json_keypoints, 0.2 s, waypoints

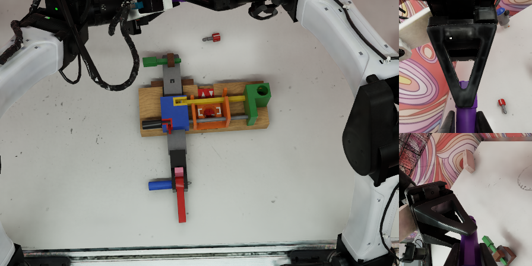R 463 -19 210, 14 91 -40, 59 -40 -70, 21. L 461 12 201, 32 -91 -24, -79 -12 -60, 21. Camera 0 0 854, 31 -5 -95, -3 -100 4
{"right": {"points": [446.4, -127.6, 257.5, 450.7, -10.6, 224.1, 475.2, -27.1, 195.1]}, "left": {"points": [422.4, 121.5, 229.5, 445.3, 9.2, 188.5, 477.4, 14.2, 212.8]}}

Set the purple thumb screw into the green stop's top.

{"right": {"points": [446.0, -128.6, 256.6, 456.7, -15.9, 215.6, 468.6, -23.9, 201.6]}, "left": {"points": [419.1, 128.3, 233.1, 436.5, 15.5, 187.0, 479.6, 21.9, 220.0]}}
